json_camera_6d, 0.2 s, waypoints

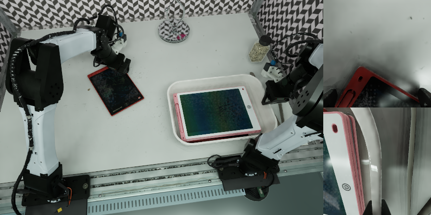R 370 -19 736, -22 46 86, 97 0 25, 7. L -187 -172 867, 11 20 97, 91 37 -18, 92. Camera 704, 0 -46 -89
{"right": {"position": [0.370, -0.019, 0.736], "rotation": [-0.118, -0.888, 0.444, 0.968, -0.005, 0.249], "gripper": 0.007}, "left": {"position": [-0.187, -0.172, 0.867], "rotation": [0.400, -0.905, 0.143, 0.910, 0.374, -0.179], "gripper": 0.092}}

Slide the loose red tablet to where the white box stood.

{"right": {"position": [0.365, -0.001, 0.736], "rotation": [-0.119, -0.856, 0.503, 0.963, 0.023, 0.268], "gripper": 0.000}, "left": {"position": [-0.189, -0.113, 0.852], "rotation": [0.379, -0.898, 0.224, 0.920, 0.341, -0.192], "gripper": 0.092}}
